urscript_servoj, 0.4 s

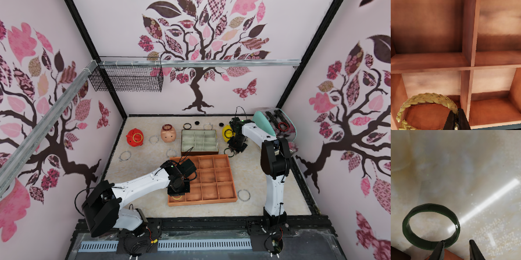R joints 14 122 97 -65 -1 56, 394 -205 43, -1 1 -100, -68 -74 0, 27. L joints -52 80 52 -56 4 -54, 143 108 71, 1 -12 -99, 5 -99 12, 5. Camera -123 47 883, 64 -1 -77, -1 -100 0
servoj([0.2387, 2.1340, 1.6966, -1.1316, -0.0195, 0.9812]) # right
rq_move(184) # right
servoj([-0.9142, 1.3966, 0.9135, -0.9811, 0.0753, -0.9458]) # left
rq_move(242) # left

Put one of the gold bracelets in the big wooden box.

servoj([0.2386, 2.1335, 1.6591, -1.0940, -0.0210, 0.9540]) # right
rq_move(185) # right
servoj([-0.9102, 1.4198, 0.8493, -0.9137, 0.0719, -0.9332]) # left
rq_move(255) # left
